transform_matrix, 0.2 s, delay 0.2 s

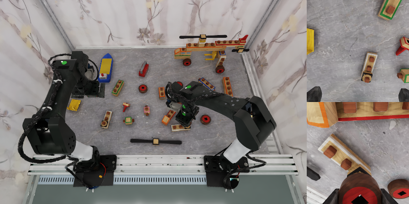R 191 -131 71, -9 -8 -99, 80 -60 -2, 51. L 280 313 169, 11 1 -99, 2 -100 -1, 96. Camera -127 9 879, 47 2 -88, 1 -100 -2
right matrix: 0.597 0.797 -0.092 0.191 0.793 -0.604 -0.081 -0.131 -0.120 -0.025 -0.992 0.071; gripper: 0.051
left matrix: 0.993 0.021 0.113 0.280 0.021 -1.000 0.009 0.313 0.113 -0.007 -0.994 0.169; gripper: 0.096

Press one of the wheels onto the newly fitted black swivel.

right matrix: 0.597 0.796 -0.094 0.189 0.793 -0.604 -0.081 -0.133 -0.121 -0.026 -0.992 0.060; gripper: 0.010
left matrix: 0.993 0.021 0.113 0.280 0.020 -1.000 0.009 0.313 0.113 -0.007 -0.994 0.170
